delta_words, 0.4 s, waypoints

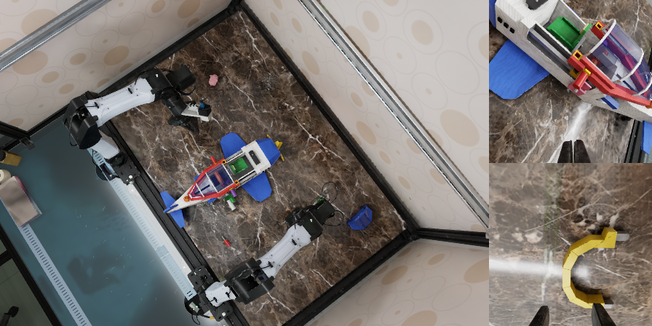R 195 1281 -23, 1 100 0, 68 -1 -73, 33. L -167 1160 290, 45 67 -58, -38 -44 -81, 2. Camera 1346, 0 99 15, 100 0 0

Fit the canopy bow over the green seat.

R left 4 down 50 away 1 tipleft 1 close 1 L right 0 tipaway 0 close 1
